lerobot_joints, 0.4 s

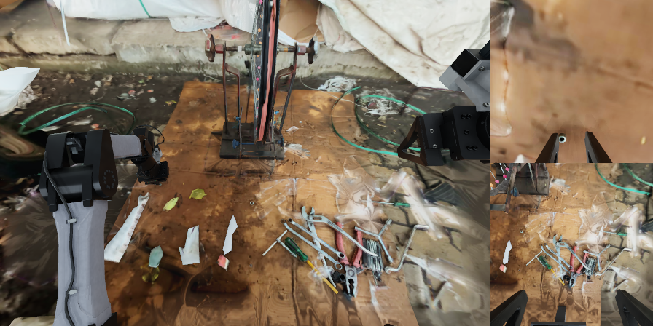R joints -13 76 98 -84 -6 -13, 275 -293 462, 47 0 -88, 2 -100 1, 92. L joints 10 153 107 -35 2 -2, 498 334 20, 16 0 -99, 19 -98 3, 28. Camera 52 5 711, 61 0 -79, 1 -100 0
{"right_j1.pos": -13.3, "right_j2.pos": 76.0, "right_j3.pos": 98.0, "right_j4.pos": -83.7, "right_j5.pos": -5.6, "right_j6.pos": -12.7, "right_grip.pos": 100, "left_j1.pos": 10.1, "left_j2.pos": 152.5, "left_j3.pos": 106.9, "left_j4.pos": -34.8, "left_j5.pos": 2.1, "left_j6.pos": -2.0, "left_grip.pos": 30}

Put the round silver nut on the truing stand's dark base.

{"right_j1.pos": -13.3, "right_j2.pos": 76.0, "right_j3.pos": 98.0, "right_j4.pos": -83.7, "right_j5.pos": -5.6, "right_j6.pos": -12.7, "right_grip.pos": 100, "left_j1.pos": 10.3, "left_j2.pos": 151.6, "left_j3.pos": 105.9, "left_j4.pos": -33.9, "left_j5.pos": 0.7, "left_j6.pos": -1.1, "left_grip.pos": 30}
